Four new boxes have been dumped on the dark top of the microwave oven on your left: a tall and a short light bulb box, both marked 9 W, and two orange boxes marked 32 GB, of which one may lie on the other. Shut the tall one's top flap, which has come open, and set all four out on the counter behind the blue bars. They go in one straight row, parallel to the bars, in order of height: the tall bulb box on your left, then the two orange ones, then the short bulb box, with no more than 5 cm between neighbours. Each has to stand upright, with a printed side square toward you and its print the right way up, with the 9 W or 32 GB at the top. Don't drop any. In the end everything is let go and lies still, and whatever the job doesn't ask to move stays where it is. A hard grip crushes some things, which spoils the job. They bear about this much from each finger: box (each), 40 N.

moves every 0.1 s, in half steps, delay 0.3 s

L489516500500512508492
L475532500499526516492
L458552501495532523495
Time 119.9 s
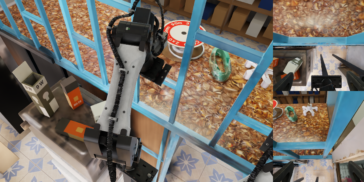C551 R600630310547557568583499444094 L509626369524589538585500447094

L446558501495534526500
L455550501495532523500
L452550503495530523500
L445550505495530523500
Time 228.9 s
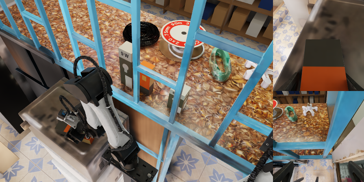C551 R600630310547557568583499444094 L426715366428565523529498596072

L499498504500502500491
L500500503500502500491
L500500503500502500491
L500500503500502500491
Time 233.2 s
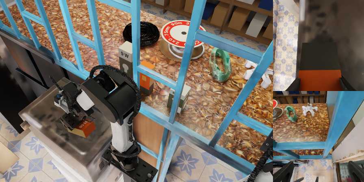C551 R600630310547557568583499444094 L429701368451587511552518584055

L563512467451526453500
L569520464448526450500
L572518461447528448500
L569514461447528448500
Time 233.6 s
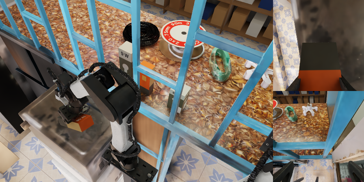C551 R600630310547557568583499444094 L430695369462592504562522575055

L569510458447526448500
L569510455447526448500
L570508454444526448500
L569504452444526448500
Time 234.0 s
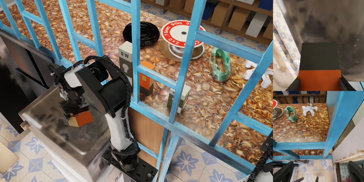C551 R600630310547557568583499444094 L433693370478597490576524561055

L569502452443526447500
L560504455444524451500
L555506461447522454500
L553506460446520455500
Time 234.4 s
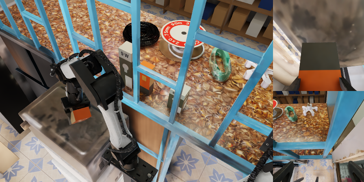C551 R600630310547557568583499444094 L437692370491597476586520548055

L553504457444520454500
L549508453450516460500
L545510451456512468500
L539510451461508474500
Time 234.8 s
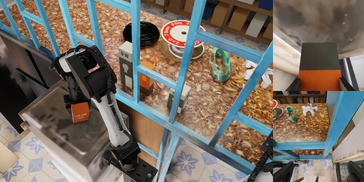C551 R600630310547557568583499444094 L438692372500593464592514538055

L532510456464506476500
L531506457467506479500
L532504456469506481500
L532498453469504481500
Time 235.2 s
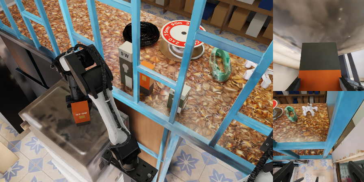C551 R600630310547557568583499444094 L440695373507589455594509532055

L532498453470504482500
L532498453470504482500
L532498453470504482500
L532498456473504482500
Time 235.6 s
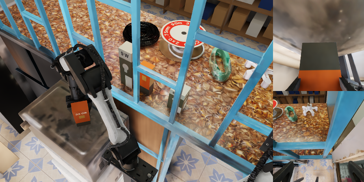C551 R600630310547557568583499444094 L440695374507589455595508531055

L528492463479504485500
L521488470484502487500
L517488477489502492500
L513492484491500494500
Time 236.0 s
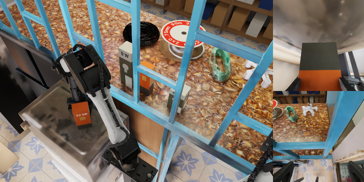C551 R600630310547557568583499444094 L441697372510586449595507530055

L508498489496500496500
L506500494
L504502496
hold
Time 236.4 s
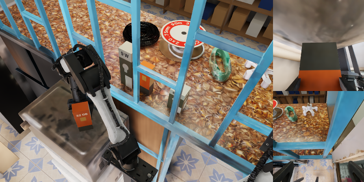C551 R600630310547557568583499444094 L443695369512582444596505528055

hold
hold
hold
hold
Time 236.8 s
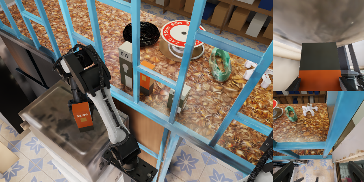C551 R600630310547557568583499444094 L444695368513581443596504528055

L499516504497500497500
L497530506493500496500
L496540507491500494500
L490540513493498496500
L486528520499500499500
L485522521501500501500
L487516516501500501500
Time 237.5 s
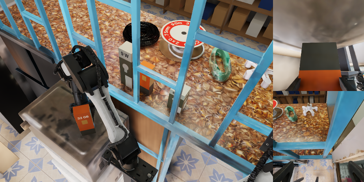C551 R600630310547557568583499444094 L445700367517577438596501528055

L489514514
L487510516503498503530
L487506516503500503530
L487504516503500503519
